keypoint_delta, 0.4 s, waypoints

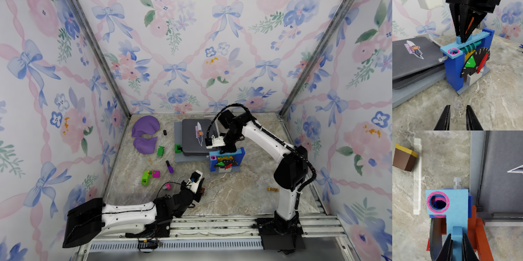R 129 730 439, -28 96 -3, -11 0 99, 12. L 20 745 296, 54 27 80, 83 1 -56, 19. Camera 900, 0 78 62, 100 0 0

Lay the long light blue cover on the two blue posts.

R513505501509501509512502485 L500500500504500498496500503
